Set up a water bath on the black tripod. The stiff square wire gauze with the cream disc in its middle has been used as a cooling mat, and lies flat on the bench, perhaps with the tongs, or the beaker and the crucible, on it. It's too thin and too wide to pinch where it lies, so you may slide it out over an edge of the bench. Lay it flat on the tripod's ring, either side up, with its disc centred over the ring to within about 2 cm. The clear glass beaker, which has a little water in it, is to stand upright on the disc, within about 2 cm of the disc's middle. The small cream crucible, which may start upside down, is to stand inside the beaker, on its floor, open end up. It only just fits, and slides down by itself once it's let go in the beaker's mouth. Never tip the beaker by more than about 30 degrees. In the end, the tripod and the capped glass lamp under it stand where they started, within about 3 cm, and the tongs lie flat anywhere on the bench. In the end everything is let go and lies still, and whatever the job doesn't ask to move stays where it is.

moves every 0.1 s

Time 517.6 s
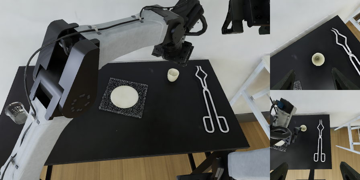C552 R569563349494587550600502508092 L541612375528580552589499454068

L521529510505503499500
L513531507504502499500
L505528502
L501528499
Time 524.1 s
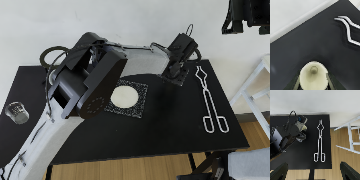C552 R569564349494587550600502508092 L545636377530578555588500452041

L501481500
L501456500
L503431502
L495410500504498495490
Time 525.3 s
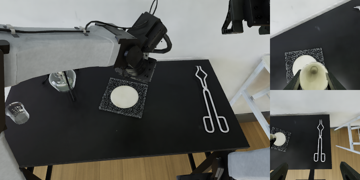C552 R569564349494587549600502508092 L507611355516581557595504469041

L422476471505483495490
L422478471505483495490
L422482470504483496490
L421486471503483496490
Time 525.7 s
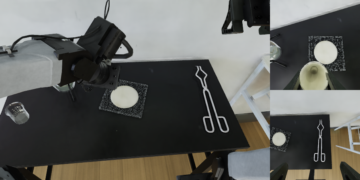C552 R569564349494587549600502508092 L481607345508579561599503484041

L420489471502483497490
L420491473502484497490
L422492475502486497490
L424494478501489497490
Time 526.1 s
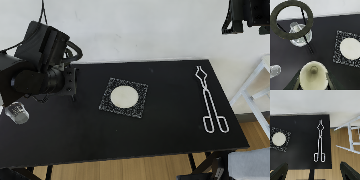C552 R569564349494587549600502508092 L453604337495578563600502507041

L426496480500492498490
L429498483500494498490
L432500486500496498490
L442506488500499498490
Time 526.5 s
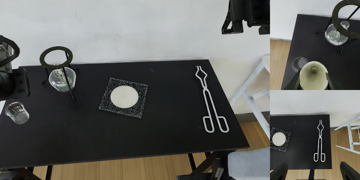C552 R569564349494587549600502508092 L423605332482578560596502527041

L453511492501502498490
L476521497502506498490
L494528499502507498490
L506525499502507497490
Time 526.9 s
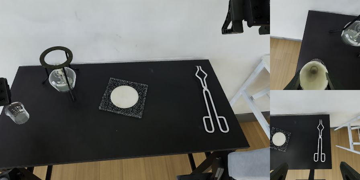C552 R569564349494587549600502508092 L413613331482578559596502527041

L507517499502505497490
L505506499502503497490
L504500500502502497490
L503497500503502498490
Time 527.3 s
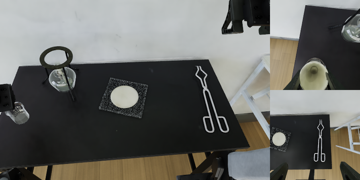C552 R569564349494587549600502508092 L414616330484579559597501525041

L503497500503501498490
L503496500503501498490
L503496500503501498490
L503496500503501498490
L503496500503501498490
L503496500503501498490
L503496500503501498490
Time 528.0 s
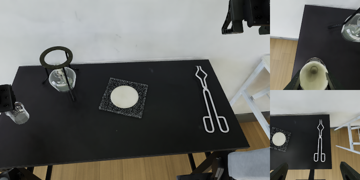C552 R569564349494587549600502508092 L414617330485579559597500524041

L502496501503501498490
L502496501
L501497501
L501497500
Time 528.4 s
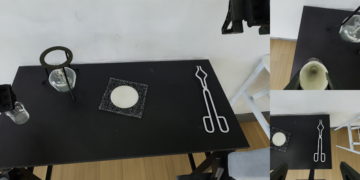C552 R569564349494587549600502508092 L414616330486578560597499524041

L500497500
L500497500
L500498500
L500498500
L500498500
L500498500
L500498500
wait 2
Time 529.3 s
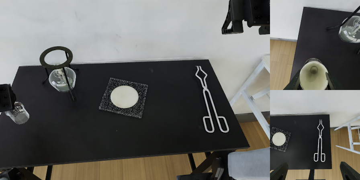C552 R569564349494587549600502508092 L414616331486578561597498524041

hold
hold
L500503500
L499506500
L499512499
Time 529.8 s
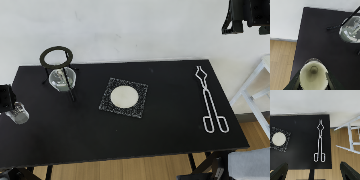C552 R569564349494587549600502508092 L414617331486577562597499524041

L499517499
L500521499
L501523499498500499504
L501521498498500499490
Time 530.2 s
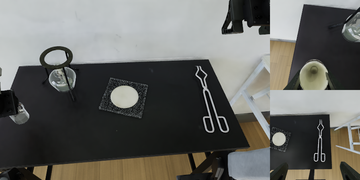C552 R569564349494587549600502508092 L414622331486577563597499524041

L501517498498500499493
L501511499498500499493
L500507499498500499493
L500505499
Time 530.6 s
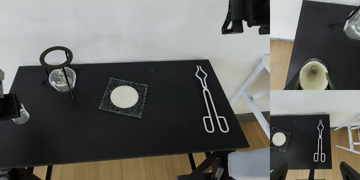C552 R569564349494587549600502508092 L414624330486577562597499524041

L500504500
L501504500
L501504500
L501504500
L501504500
L501504500
L501503500
hold
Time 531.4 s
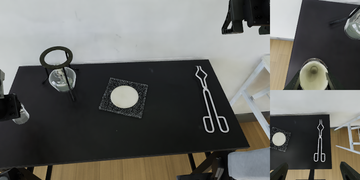C552 R569564349494587549600502508092 L414625330486578561597498524041

hold
hold
hold
L499500500500500500534
L499500500500500500534
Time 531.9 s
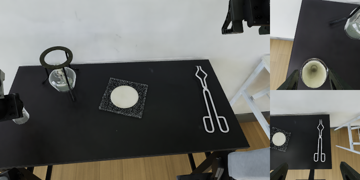C552 R569564349494587549600502508092 L414625330486578561597498524064

L500500500500500500520
hold
hold
hold
L500504500
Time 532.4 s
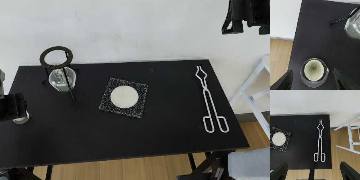C552 R569564349494587549600502508092 L414625330486578562597498524075

L500509501
L500519500499500500495
L501526500498500500495
L501525499
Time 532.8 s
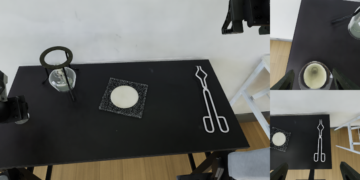C552 R569564349494587549600502508092 L413631331486577562597499524070

L501521498
L501512498
L501506498
L500502499
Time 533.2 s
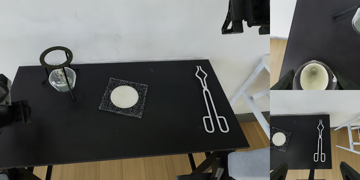C552 R569564349494587549600502508092 L414635331486578561597498524070

hold
hold
L499501500500499500469
L500501500500499500468
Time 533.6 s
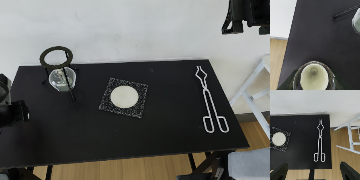C552 R569564349494587549600502508092 L414635331486578562597498524052

L500501499500499500484
L500501499499499500491
L500501499499499500491
L500501499499499500491
R493505502500497498495
R485511504499494496495
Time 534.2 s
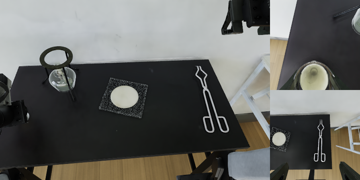C552 R568565350493587549599502510089 L414635331486577562597498523049

R467525507499487491484
R454534510499482487486
R446542510498480483479
R445543510498480481485
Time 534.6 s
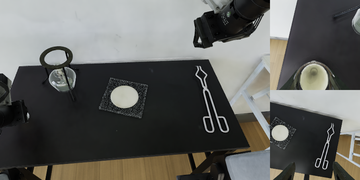C552 R549576353492588546593490535064 L414635331486577562597499524049

R446546513498480480478
R447550515498480479484
R447550515498479479478
R445548515499477478485
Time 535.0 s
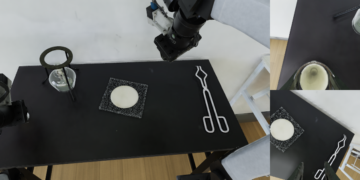C552 R528593358497591541578476558034 L414635331486577562597499524049

R444547516499475478478
R444547516500474478485
R448541518501476481485
R450533519503478485491
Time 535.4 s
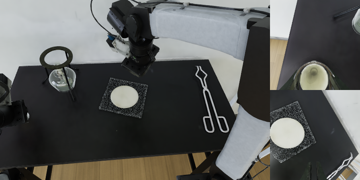C552 R509613361506593536553466578008 L414635331486577562597499524049

R462531517504483489489
R470532514504486491495
R484535509503491494500
R491538506502495496500
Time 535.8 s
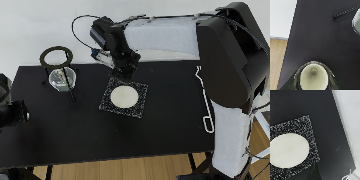C552 R500625366507592540540461583000 L414635331486577562597498524049

R499533501501497496500
R502529497500498495500
R502517497500498496500
R500509498500498497500
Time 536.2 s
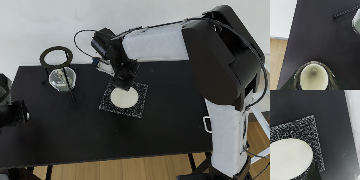C552 R500632366508592539539461583000 L414635331486577562597498524049

R499505499501498498500
R499504499
R500504498
R500504498
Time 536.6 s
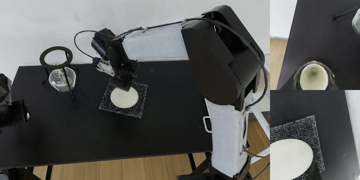C552 R500632366508592540539461583000 L414635331486577562597498524049

R500503499
R499503499
R499503499
R499503499
R499503499
R499503499
R500503499
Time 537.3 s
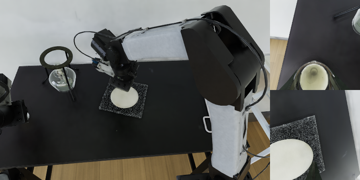C552 R500633366508591540538460583000 L414635331486578562597498524049

R500503499
R501502499
hold
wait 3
R498506501
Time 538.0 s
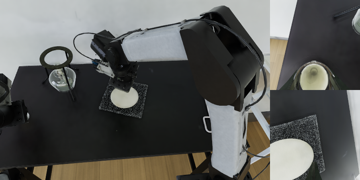C552 R500633366509591541537459583000 L414635331486578562597498524049

R496511502
R496517502
R497520501
R499519500
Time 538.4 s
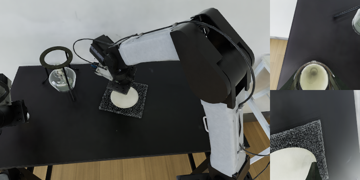C552 R498638366508591541537459583000 L414635331486578562597498524049

R500518499
R500511499
R501507499
R501507491
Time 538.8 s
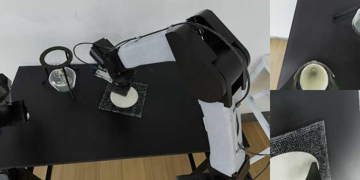C552 R498640367508590542537458583000 L414635331486578562597498524049

R501507484
R500507467
R500507451496501500500
R498507439494501501500
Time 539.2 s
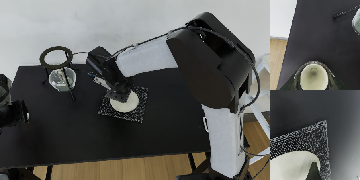C552 R498640359511588546533454582000 L414635331486578562597498524049

R497507435494502503500
R498506435494504504500
R499506434494504504500
R499506434494505504500
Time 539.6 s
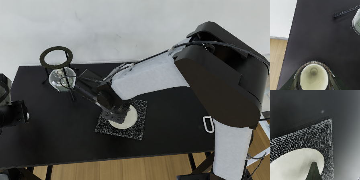C552 R496640340510588547531453582000 L414635331486578562597498524049

R500506434494505504500
R500506434494506504500
R500506434493506504500
R500506437493507504500
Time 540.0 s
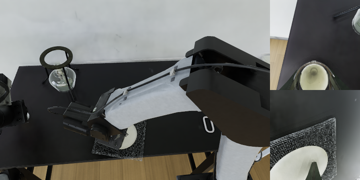C552 R494640321510587548530452582000 L414635331486578562597498524049

R500506438493507504500
R501506450493508505500
R502506460493508505500
R504506475492508504500
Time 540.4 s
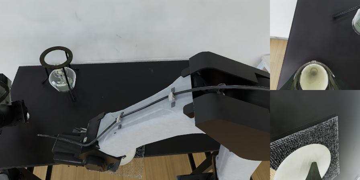C552 R493640309508587549532452581000 L414635331486578562597498524049

R505506482492506502500
R505506486491505501500
R505506486491504501500
R505506486491504501500
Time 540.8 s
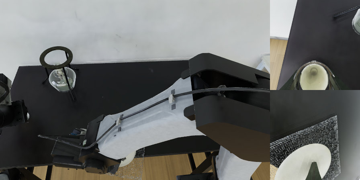C552 R493640308508587549535452580000 L414635331486578562597498524049

R505506486491503500500
R505506486491503500500
R505506486491503500500
R502502489491503500500
R500499491491503500500
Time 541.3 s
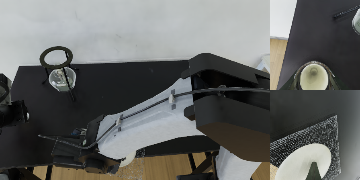C552 R494640308509587548534452581000 L414635331486578562597498524049

R494484495491503501500
R487469501492503502500
R486455497500495504514
R490446492508488505508
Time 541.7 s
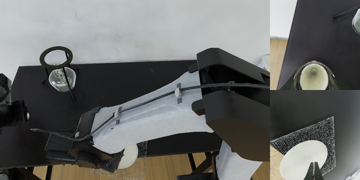C552 R494634306513589544531454584007 L414635331486578562597498524049

R499455484515479504508
R500467479521472504500
R510481480525470501510
R513487482527470500508
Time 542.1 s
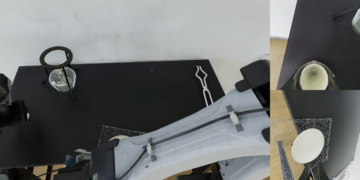C552 R496628296495579561505439579017 L414635331486578562597498524049

R511485484527470503511
R509482484527470506507
R508481483527470508510
R508481482527470509508
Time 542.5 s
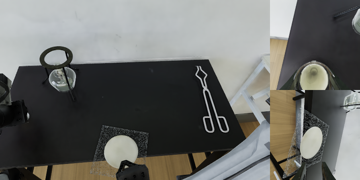C552 R501627287468562572481421559031 L414635331486578562597498524049

R508484481527470511511
R508485481527471512507
R508494481527473515509
R507502481526474517506
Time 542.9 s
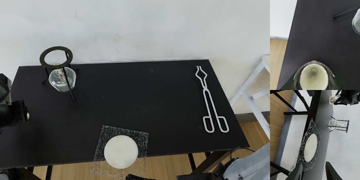C552 R504629278436539567476408531043 L414635331486578562597498524049

R505517490523483516500
R504526499520491513500
R502521504515496509500
R501513504511498507500
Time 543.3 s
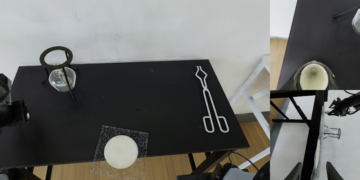C552 R505640276425520563485402513045 L414635331486578562597498524049

R499501502508499505500
R499497501506500503500
R499494500503500503500
R498494499502500503500
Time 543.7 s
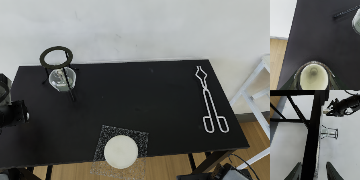C552 R505640277424516563486401508045 L414635331486578562597498524049

R498495499
R499496499
R499496500
R499496499
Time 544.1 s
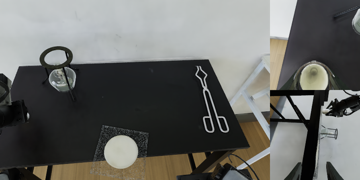C552 R505640277424515563487401508045 L414635331486578562597498524049

R499496499
R499496499
R498496498499501503500
R498496498499501503500
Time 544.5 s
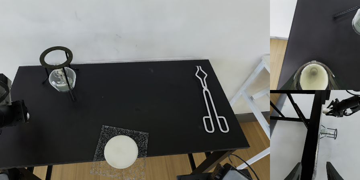C552 R506640278424515564484401505045 L414635331486578562597498524049

R496496496497500505500
R495496495496500506500
R497496497499500503500
R499496500
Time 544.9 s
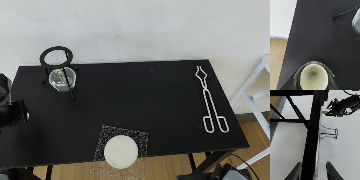C552 R505640277424515563487401508045 L414635331486578562597498524049

R498496499
R499496499
R499496499
R498496499
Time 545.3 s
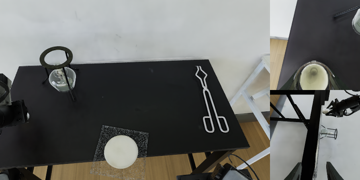C552 R505640277424515563485401506045 L414635331486578562597498524049

R497496498499501504500
R498496498
R498496498499500503500
R496496496496500505500
